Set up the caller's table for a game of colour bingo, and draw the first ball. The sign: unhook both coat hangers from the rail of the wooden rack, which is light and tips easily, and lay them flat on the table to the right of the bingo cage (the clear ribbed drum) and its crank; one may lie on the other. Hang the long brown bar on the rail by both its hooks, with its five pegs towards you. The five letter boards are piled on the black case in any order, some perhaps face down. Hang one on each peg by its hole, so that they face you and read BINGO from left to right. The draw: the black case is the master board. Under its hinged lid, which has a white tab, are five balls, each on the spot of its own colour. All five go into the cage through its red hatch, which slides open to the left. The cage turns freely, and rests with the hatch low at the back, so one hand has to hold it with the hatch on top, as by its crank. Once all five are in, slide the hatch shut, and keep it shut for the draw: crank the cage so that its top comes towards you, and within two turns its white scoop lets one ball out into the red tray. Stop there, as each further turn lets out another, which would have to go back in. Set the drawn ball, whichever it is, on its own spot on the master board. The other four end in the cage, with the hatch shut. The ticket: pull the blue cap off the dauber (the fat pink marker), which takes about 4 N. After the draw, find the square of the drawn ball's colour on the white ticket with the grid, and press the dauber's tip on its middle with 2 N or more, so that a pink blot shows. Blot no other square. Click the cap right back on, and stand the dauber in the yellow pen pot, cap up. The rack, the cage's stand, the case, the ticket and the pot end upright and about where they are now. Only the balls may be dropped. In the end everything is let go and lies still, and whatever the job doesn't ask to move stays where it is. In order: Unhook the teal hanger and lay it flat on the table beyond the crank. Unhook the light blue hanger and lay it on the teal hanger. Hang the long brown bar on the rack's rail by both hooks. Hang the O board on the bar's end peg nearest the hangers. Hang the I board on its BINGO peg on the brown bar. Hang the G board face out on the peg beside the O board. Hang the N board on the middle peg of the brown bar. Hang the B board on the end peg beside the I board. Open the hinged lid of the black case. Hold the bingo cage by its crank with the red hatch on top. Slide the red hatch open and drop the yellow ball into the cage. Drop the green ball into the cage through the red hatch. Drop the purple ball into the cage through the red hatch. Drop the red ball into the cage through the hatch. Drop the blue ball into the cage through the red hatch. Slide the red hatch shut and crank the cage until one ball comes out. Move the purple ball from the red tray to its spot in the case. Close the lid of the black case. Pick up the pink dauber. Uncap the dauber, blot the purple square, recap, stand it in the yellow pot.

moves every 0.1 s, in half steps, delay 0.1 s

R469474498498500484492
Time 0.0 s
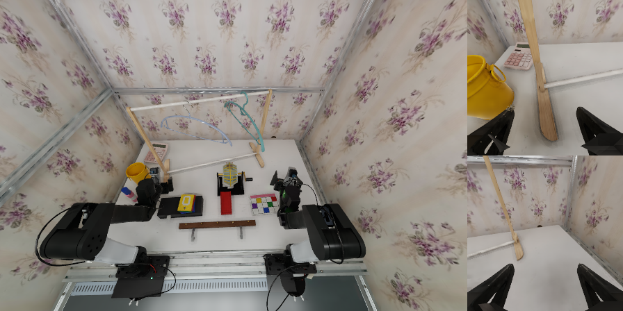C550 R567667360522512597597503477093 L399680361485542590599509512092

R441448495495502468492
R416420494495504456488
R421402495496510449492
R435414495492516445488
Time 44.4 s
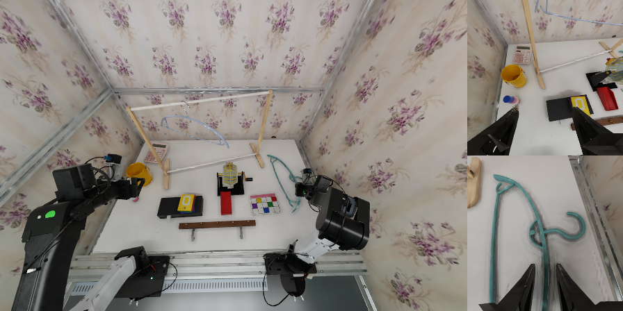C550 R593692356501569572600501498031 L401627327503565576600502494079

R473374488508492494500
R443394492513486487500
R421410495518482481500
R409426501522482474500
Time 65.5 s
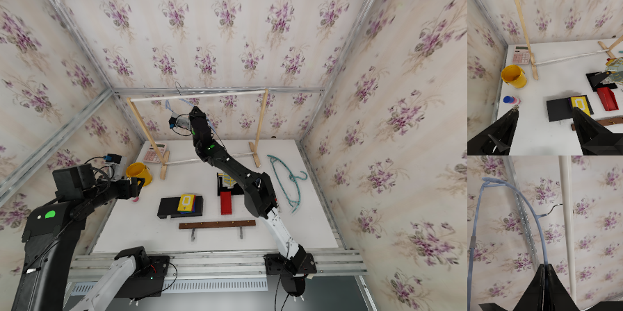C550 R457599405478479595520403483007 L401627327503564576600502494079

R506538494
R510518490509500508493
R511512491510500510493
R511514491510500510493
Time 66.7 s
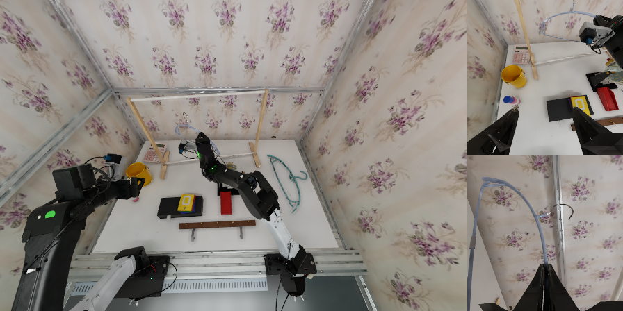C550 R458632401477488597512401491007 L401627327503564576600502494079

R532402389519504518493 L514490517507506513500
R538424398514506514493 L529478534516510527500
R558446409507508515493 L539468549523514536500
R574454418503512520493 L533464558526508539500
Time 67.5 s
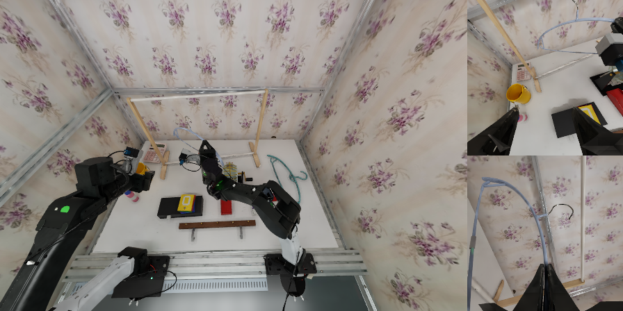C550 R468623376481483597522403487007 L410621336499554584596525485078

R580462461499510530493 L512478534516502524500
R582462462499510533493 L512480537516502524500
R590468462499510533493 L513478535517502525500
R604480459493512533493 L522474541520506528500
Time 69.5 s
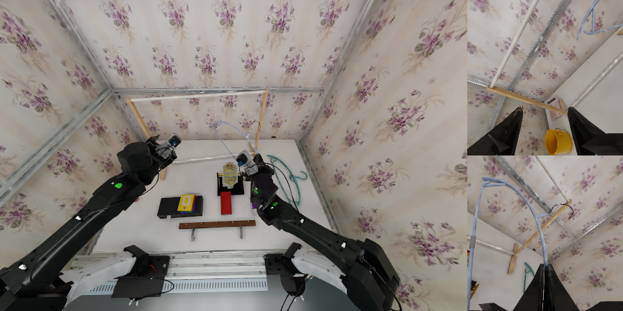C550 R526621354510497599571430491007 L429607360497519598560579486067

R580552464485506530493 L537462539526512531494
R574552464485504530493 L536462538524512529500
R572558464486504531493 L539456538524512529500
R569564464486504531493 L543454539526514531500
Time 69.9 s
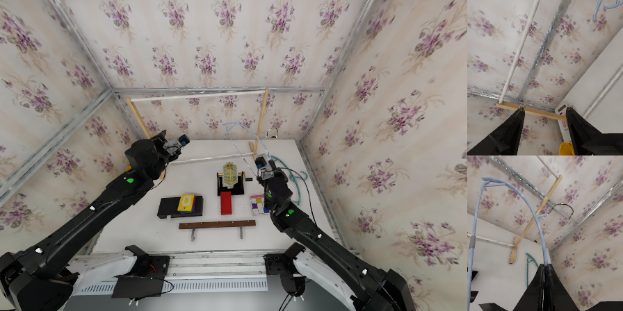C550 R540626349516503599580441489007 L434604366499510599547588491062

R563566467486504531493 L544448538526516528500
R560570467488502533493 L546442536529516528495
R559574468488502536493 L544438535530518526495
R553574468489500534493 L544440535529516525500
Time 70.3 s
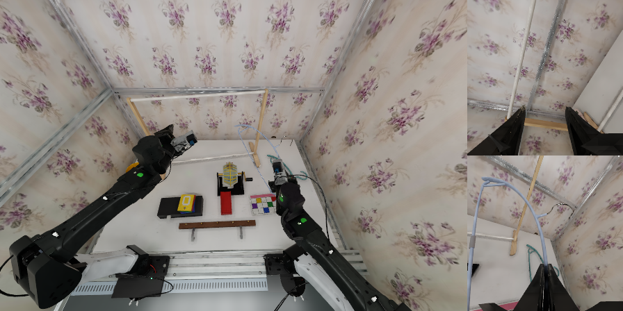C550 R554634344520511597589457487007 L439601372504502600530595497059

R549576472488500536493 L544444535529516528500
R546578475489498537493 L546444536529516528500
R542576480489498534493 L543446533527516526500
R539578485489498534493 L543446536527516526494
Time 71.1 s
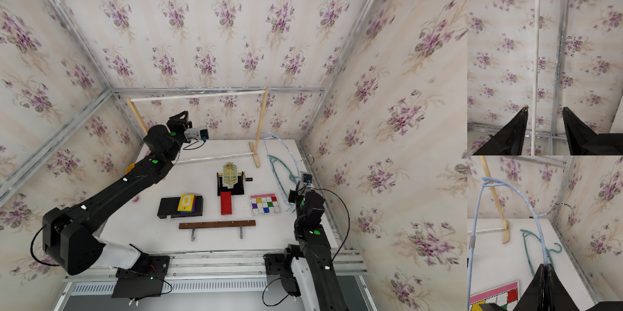C550 R575652337526527593596486477007 L452592383519487597504599512052

R524564515488494521493 L528462546516510515500
R526556528489494517493 L523468551513508510500
R523546542489494511493 L522474555509504506500
R528536552490496507493 L521476559506504503500
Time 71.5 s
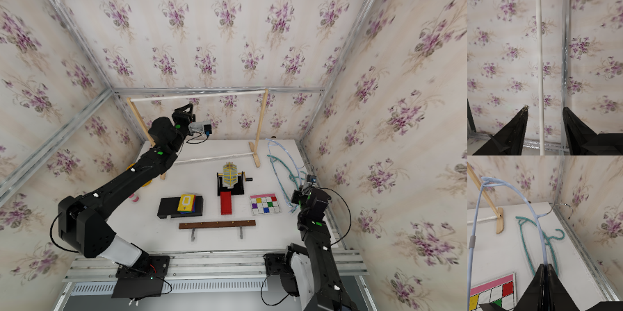C550 R581667340522545586597497477007 L457588391525482595497598519052

R529522562493496502493 L513486541
R533512566494498497493 L505498524
R535508567496498493493 L500504511
R529526556496498493493 L500502508
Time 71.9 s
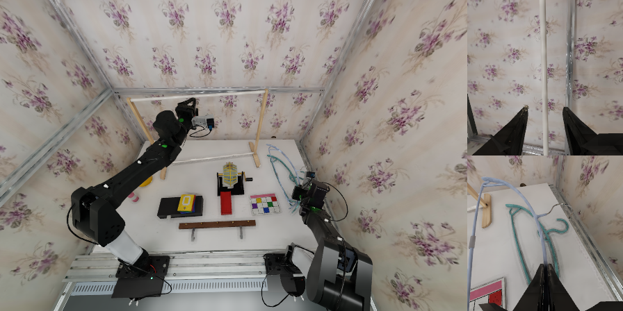C550 R586678347518559579597501476007 L459585396525480595496598521052

R525538541497498492493 L500502508
R519542529500498492493 L500502508
R516518521504498490493 L500502508
R513504518508498489493 L502504507
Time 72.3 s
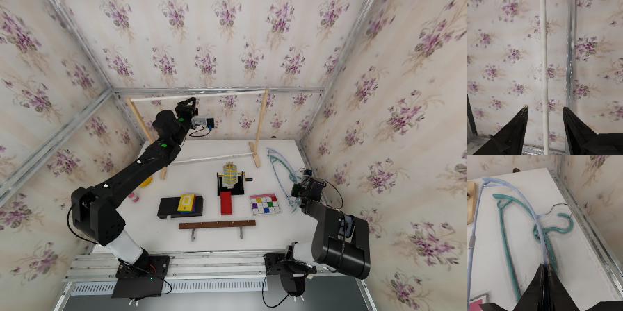C550 R589688352517565574597501477007 L459585397526480595496598521052

R512500514511498489493 L503504503
R507510510510498490493
R506518503506498491493
R503518497506498491493
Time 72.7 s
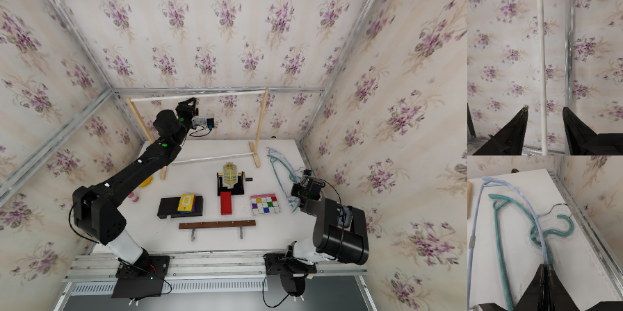C550 R590690355518562576597501477007 L459586397526481595496598521052

R501516496504498493493
R500516494504498493493
R500514494503498491493
R500516492501498493493
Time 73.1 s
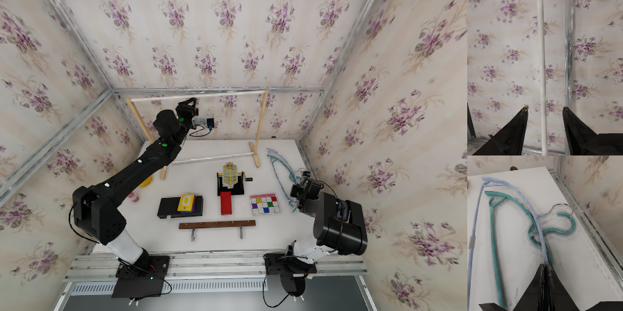C550 R590694355518562577597500477007 L459586397526481595496598521052

R500512492501498493493
R498508490501498493493
R498504490501498493493
R498502490
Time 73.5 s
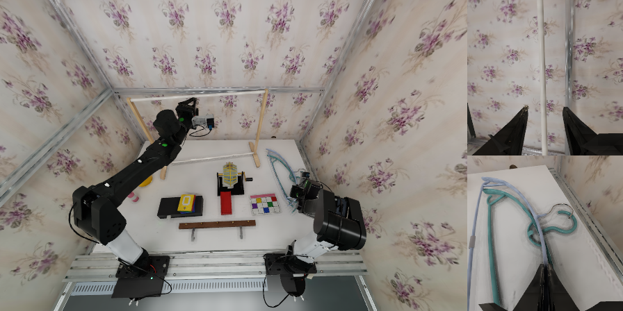C550 R590695355518561577597500477007 L459586397526481595496598521052

R498502490
R497504489
R498504490
R500500494
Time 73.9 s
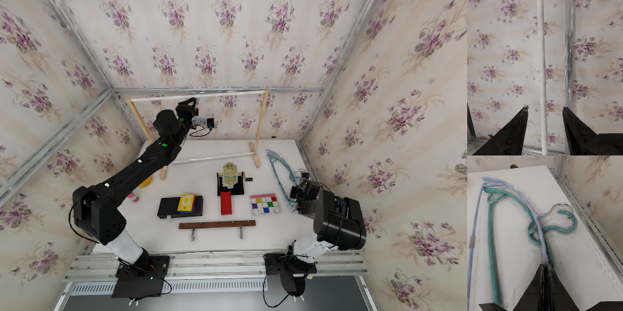C550 R590695355519560577597499478007 L459586397526481595496598521052

hold
hold
hold
hold
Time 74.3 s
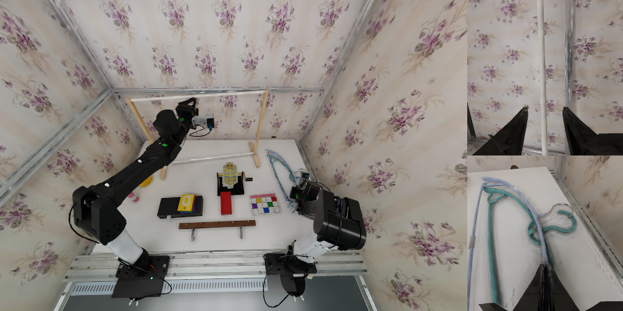C550 R590695355519560578598498478007 L459586397526481595496598521052

R499500499499500501526
R499500499499500501527
R499500499499500501520
hold
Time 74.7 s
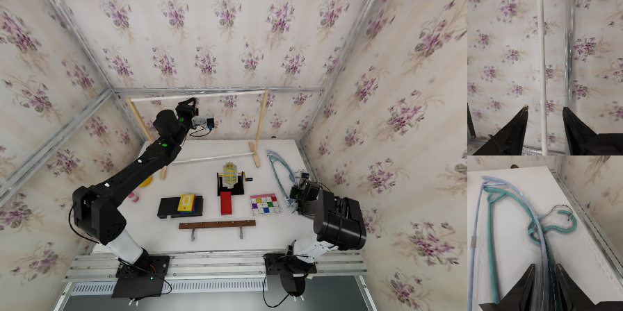C550 R590696354519560578598497478032 L459586397526481595496598521052

hold
hold
hold
R497474489 L507492521
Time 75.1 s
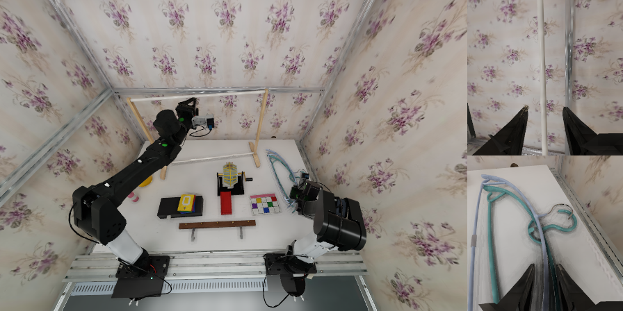C550 R590696354519561577598497478032 L459586397526481595496598521052

R494448477 L512486542501502499500
R494422475 L515490554
R495420473 L513510555496502499500
R494440475490500504500 L509524548492502500500
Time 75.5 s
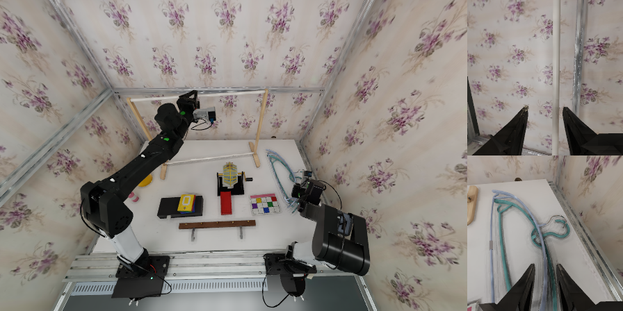C550 R590684352521556580597496478032 L461580402526476593498597525052

R480448475486494503500 L509522548490502502500
R464448474482486502500 L509518545492502503500
R467468479483488500500 L505518535493500502500
R447484477480478497500 L506524537492500503500
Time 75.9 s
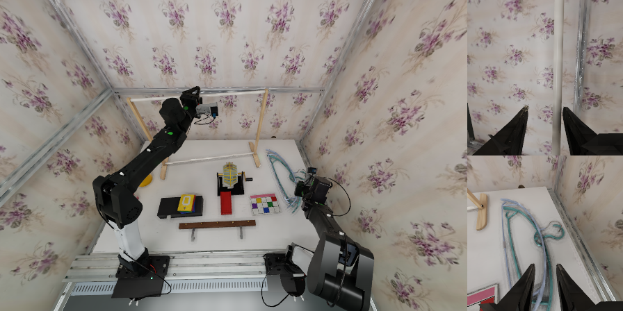C550 R588673348520558579598495479032 L463578408527476593499597525052

R428502474474470495500 L508526541492500503500
R439504477479474496500 L505524535493500504500
R436496480480470492500 L500530525493500504500
R432498478480468489500 L499532516490500504500
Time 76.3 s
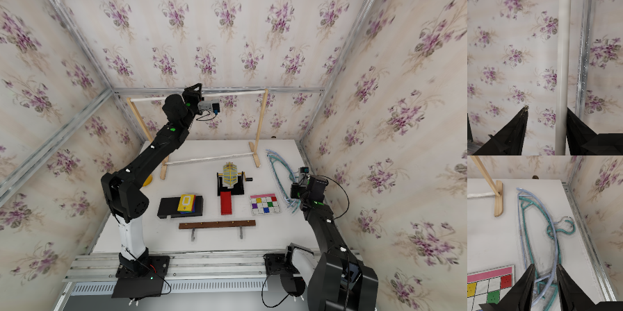C550 R580672345512564576599492491032 L464577412527476593500597525052

R435498481483470489500 L499526513493500504500
R432498478483468489500 L499526513493500504500
R432498475481468488500 L499524513494500503500
R438496481483472489500 L497522511494500503500
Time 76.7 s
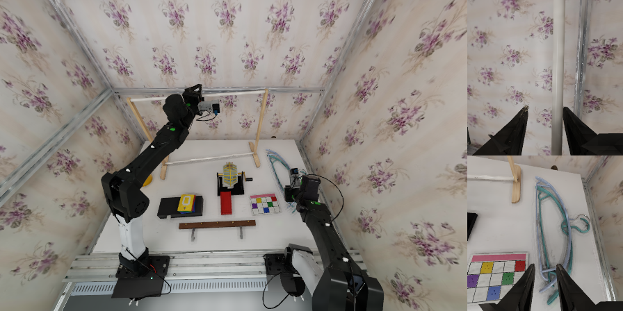C550 R570672341504570571599488507032 L464579412527477594499597524052

R435494478481470488505 L499516510
R432496475480468486505 L500508503
R442496480483472489500
R437496475483472489500 L500496497501500499460
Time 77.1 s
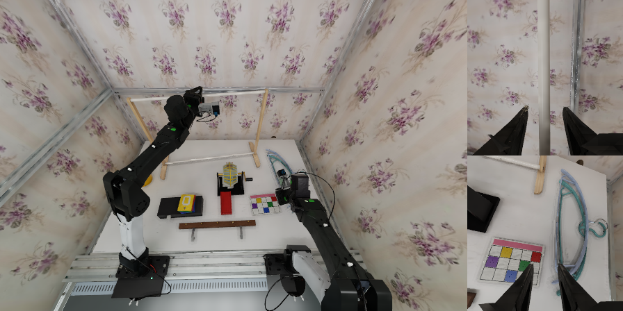C550 R558673338496577564595484525036 L464582414527481594498598521052

R435498473481470488500 L500494497503500500460
R439498477483472489500 L500496497501500499468
R437500478480472489500 L500496497501500499488
R435506475477470486500 L500496497500500500490
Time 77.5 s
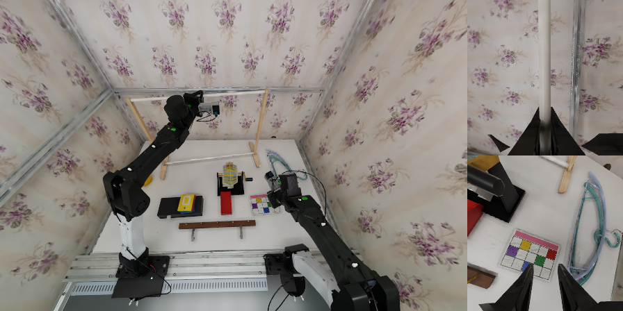C550 R546672333489582556588481544036 L464582414527480594498598521011

R440504478479474488500 L500498497500500500490
R437504475480472486500 L500498497500500500490
R435504473480470486500
R440504475481474488500
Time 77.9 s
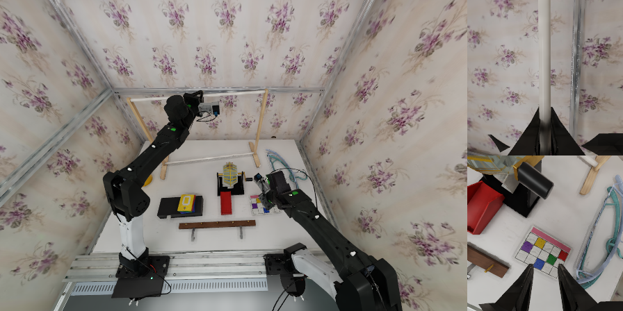C550 R538672330486587548580481558036 L464582414527480594498598521011

R437504475480474489505
R435504473479472488505
R440504475481474488500
R436504474479472488500
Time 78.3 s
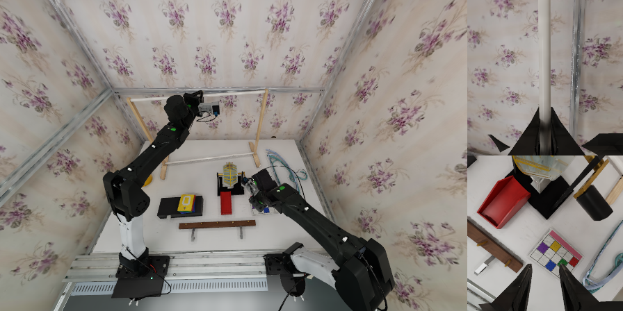C550 R525672326484592536566483573041 L464582414527480594498598521011

R432506470477470486500
R439504474479474488500
R436506468480470486500
R434508464476468485500
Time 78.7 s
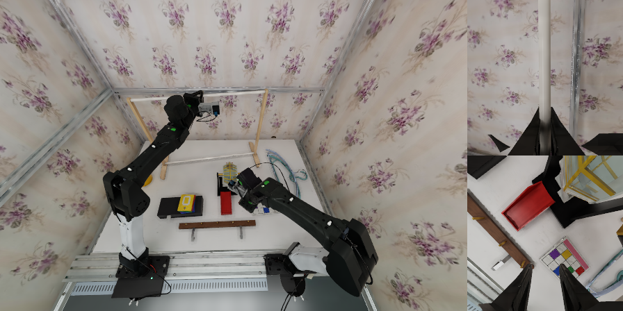C550 R516672324484595528554485583041 L464582414527480594498598521011

R440508467479470488500
R436510466476468488500
R434510461473466485500
R439508465476470488500
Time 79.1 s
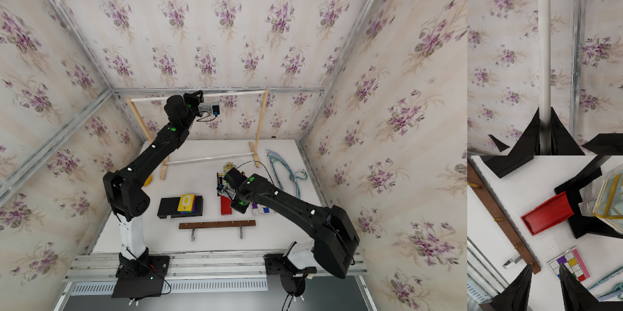C550 R505672320487598517539489591041 L464582414527480594498598521011

R433510460474468486505
R437512453471466483505
R443510458474468486500
R440514456473466485500
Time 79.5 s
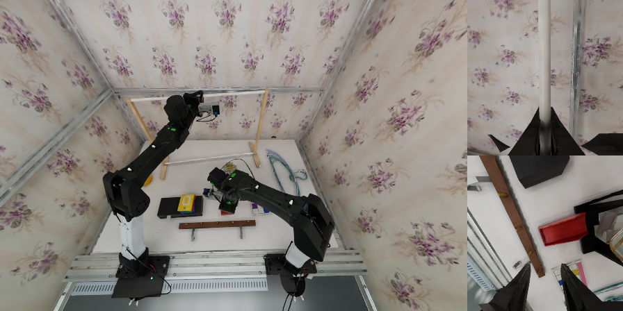C550 R494672318489599509526494597045 L464582414527480594498598521011

R443514453470466482500
R449514458473470482500
R454526455474470483500
R470530454474474483500
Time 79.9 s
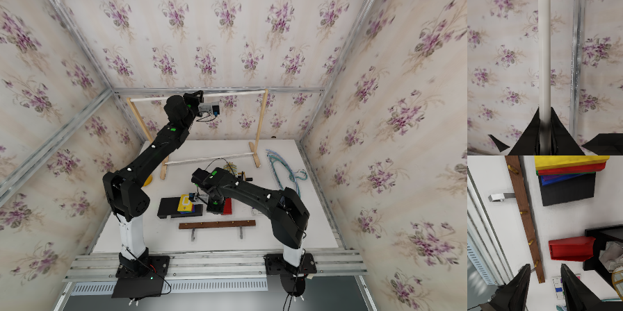C550 R481672315493600499508501600045 L464582414527480594498598521011

R473530457477476483500
R483536463480484486500
R495540468483490489500
R504540473484494490500
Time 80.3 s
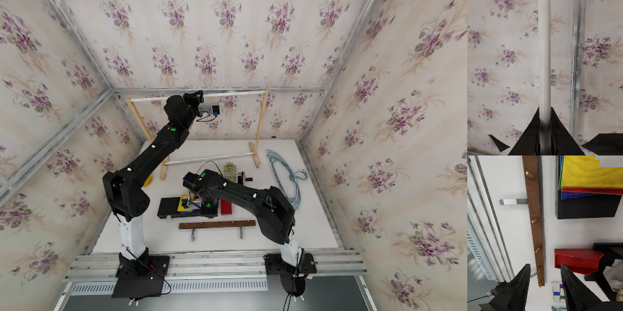C550 R476676312497600493498507600045 L464582414527480594498598521011

R507540476487496490500
R505544477487496490500
R504546476487496490500
R503546477489496492500
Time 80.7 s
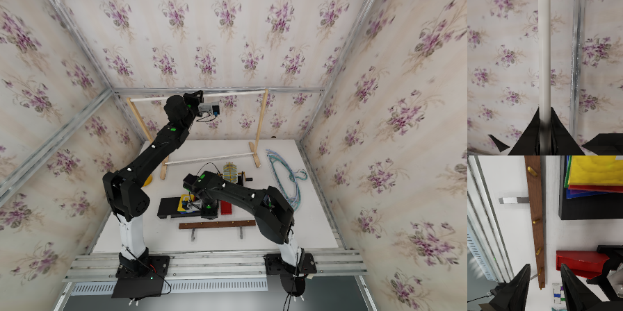C550 R476678311498600492497508600045 L464582414527480594498598521011

R503546477489496492500
R503540477489496492500
R501534479489496492500
R504530479489496492500
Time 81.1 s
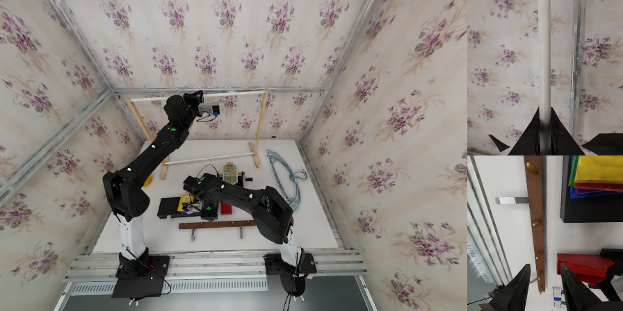C550 R475680311498600492497508600045 L464582414527480594498598521011

R507528479489498492500
R507526479489498492500
R507526479487498490500
R507522482489498492500
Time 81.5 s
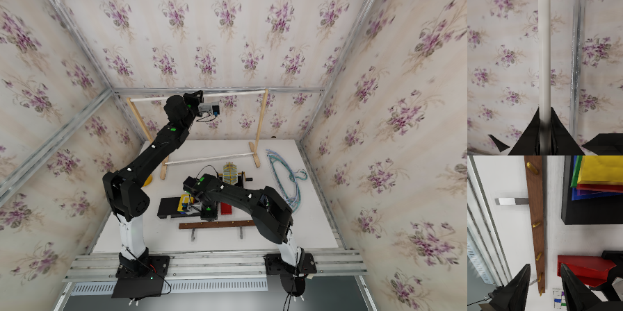C550 R475682310499600491496509600045 L464582414527480594498598521011

R508514486491498494500
R506502491
R504496496
R504496499
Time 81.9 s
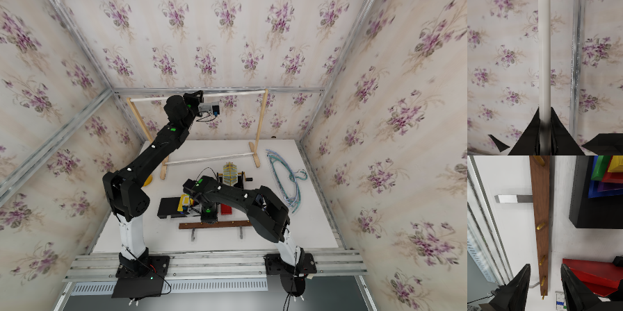C550 R476684308501599487496513599045 L464582414527481594498598521011

R503496500
hold
hold
hold
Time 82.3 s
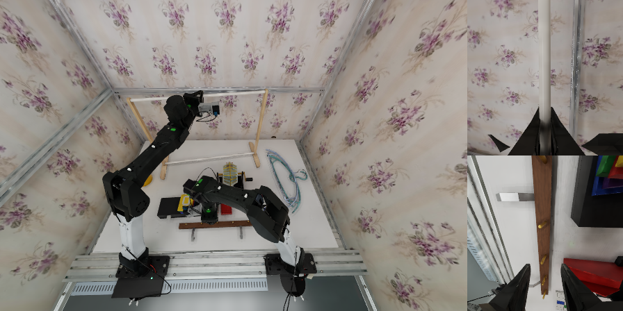C550 R476684308502599486496514599045 L464582414527481594498598521011

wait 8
R496518496 L500490500
R491536489500500503500 L500484500
R490548487 L500476500
R483548489503500506500 L500470500
R477542495503500508500 L503466497504498499490
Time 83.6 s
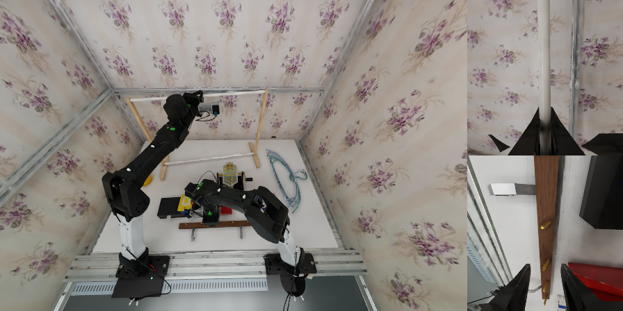C550 R478689306504599485495515599045 L463582414527483595498598519011

R477542497503502508500 L506466494507496498490
R482542499503504506500 L510468490510494498490
R483544497 L513470484511492500490
R484534499 L518468476511490500490
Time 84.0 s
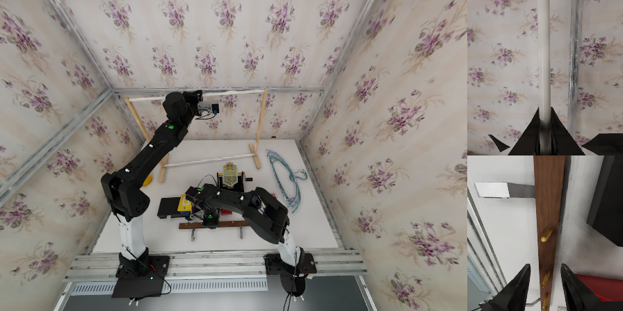C550 R477693305502599487494513599045 L463581413526485595498599516011

R486528500 L519470471511488500490
R489524500 L515470467513488501490
R493524499 L514470466513488501490
R494524497 L512470467511488500490
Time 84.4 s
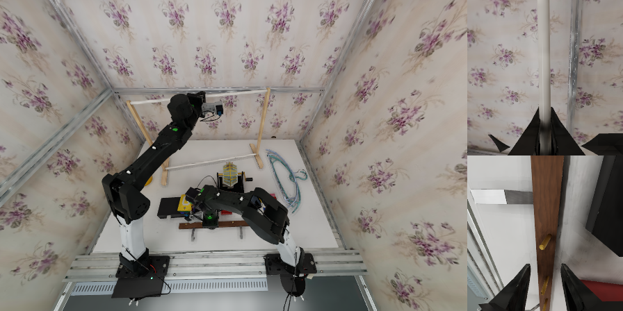C550 R475695305499599488494512599045 L466581410522485596497599516011

R496524496 L512470467511488500490
R496520496497502497460 L508470474510490501490
R497510497499500499460 L504470482510492501490
R499502499500500500475 L498470487510496501490
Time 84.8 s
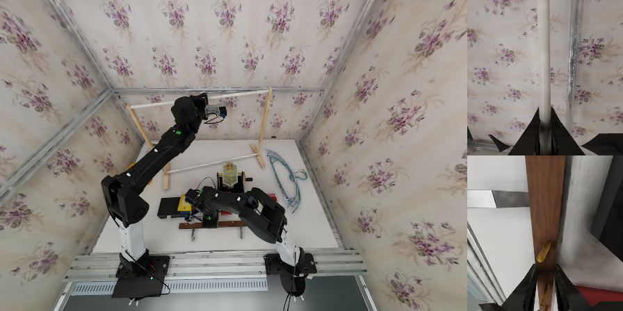C550 R475698305501599487495513599025 L468581407517485597496599516011

R497502500500500500477 L498470490511498503490
R497502500500500500477 L498470490511498503490
R497502500500500500477 L498470490511498503490
L498470490510498501490
L497472492510498501490
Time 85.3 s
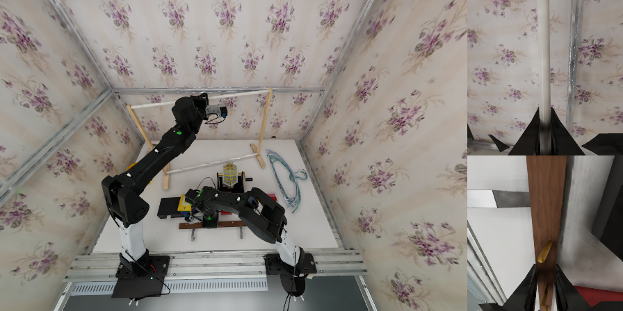C550 R475698305501599487495513599024 L469581407517485597496599516011

L493478493510496498490
L490484496508496497490
L490492496507498496490
L493496496506500497490
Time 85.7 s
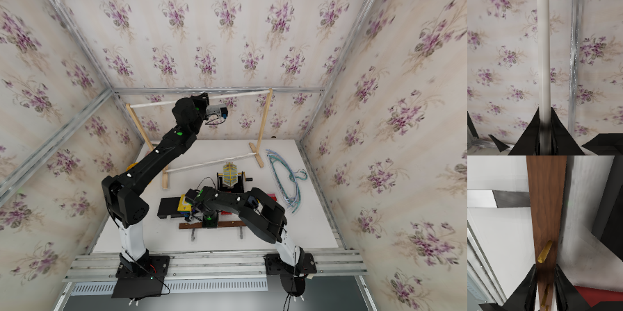C550 R475698305501599487495513599024 L469581406517483597494598518011

L494498497504500496490
L496502499
L497506500
L499510501
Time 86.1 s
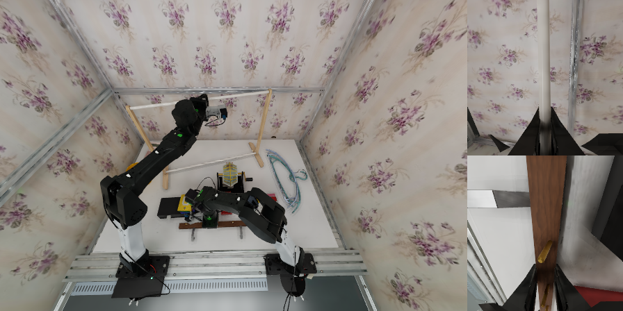C550 R475698305501599487495513599024 L469581405516482597494598519011

L500508503
L500504503
L501504504
L501504504
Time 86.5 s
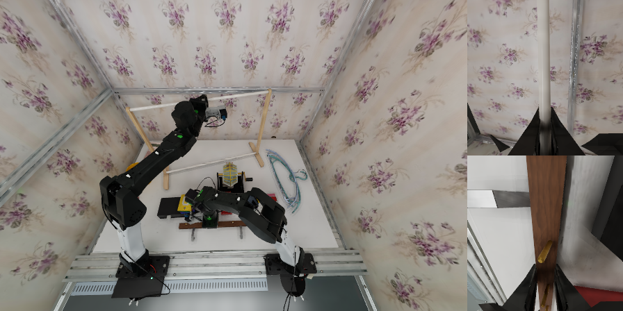C550 R475698305501599487495513599024 L468582405516481597494598520011

L501504504
L501506504
L501504504
L503504503
L503504503
L503504503
